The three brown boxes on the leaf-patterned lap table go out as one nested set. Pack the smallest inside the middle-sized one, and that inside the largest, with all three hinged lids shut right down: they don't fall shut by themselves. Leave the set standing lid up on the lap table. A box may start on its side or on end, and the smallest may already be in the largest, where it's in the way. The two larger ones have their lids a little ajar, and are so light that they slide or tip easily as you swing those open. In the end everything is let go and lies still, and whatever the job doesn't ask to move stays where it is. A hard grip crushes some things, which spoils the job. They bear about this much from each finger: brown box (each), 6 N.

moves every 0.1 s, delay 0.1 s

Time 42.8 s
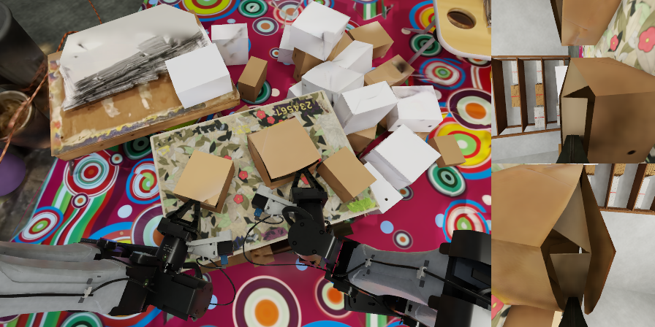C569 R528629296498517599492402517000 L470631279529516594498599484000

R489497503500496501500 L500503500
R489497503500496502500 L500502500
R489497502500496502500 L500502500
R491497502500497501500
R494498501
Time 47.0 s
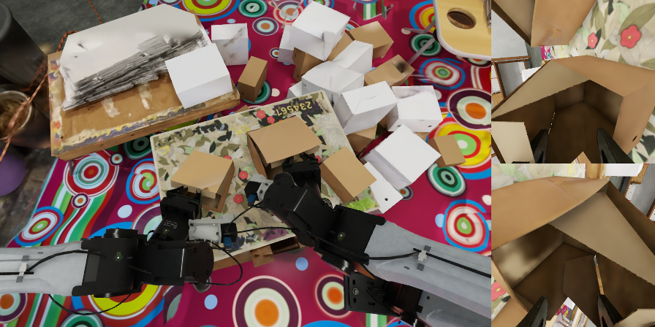C569 R526624302499553585481416552067 L471628285522554581489584447067

R482499510478481503524 L506499508481506506524
R479504505476479505513 L509505503477507506513
R477509501475478506500 L509512499474508506500
R475510500475479508500 L511517497472508506500
R474512500475479509500 L511518495471508505500
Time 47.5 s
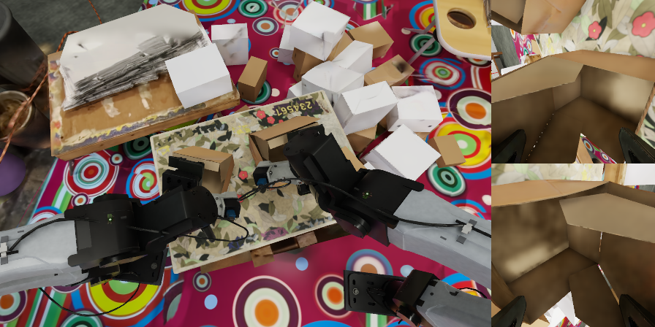C569 R527624305488575566474434571090 L470628290515575565482566427091

R475513500475481510500 L511518492470508504500
R476513498475481511500 L510517490470507503500
R476512497475483512500 L510516488470507503500
R477511497475484513500 L510515488471506502500
R477510497475485514500 L510513488471506502500
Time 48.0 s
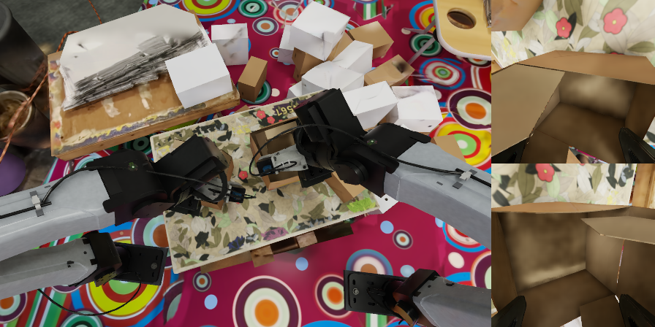C569 R525629306476590536469458585090 L470633291505594535476535409091

R478510497475486515500 L510512488471505501500
R478509496475487515500 L510509489478504499500
R479507496475488516500 L510506489484504497500
R479506496475490517500 L508503490490503496500
R480505497476491517500 L507503492493502496500
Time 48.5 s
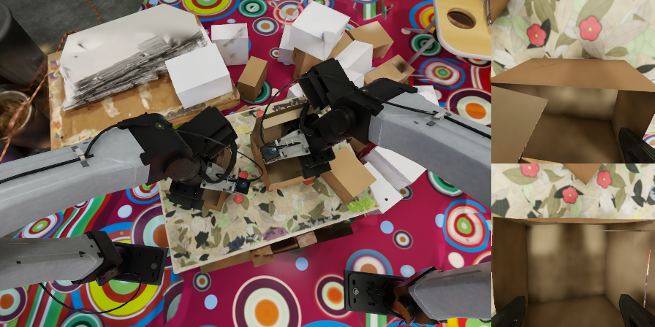C569 R523633306465594502465485593090 L472635290503599513473513405091

R481504498476493518500 L505503492494502497500
R482504498476494518500 L504502493495501497500
R483505497476496518500 L504502493495501497500
R484510495475497517500 L503502495496501498500
R484507498483497515500 L502502496497501499500
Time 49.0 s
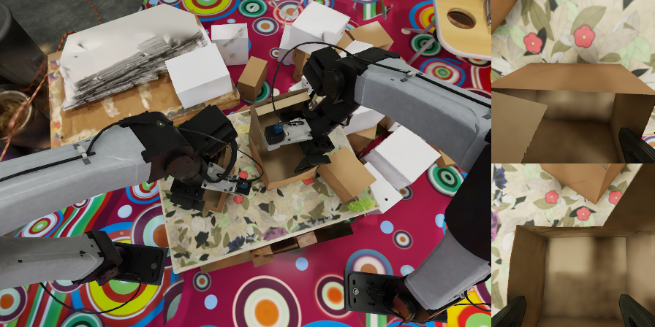C569 R522635304455584470464513592090 L473636288505599509472510404091

R484501502492498513500 L500501498
R486497502497498511500
R488497502498499509500
R489499501498499508500
R490500501498499507500
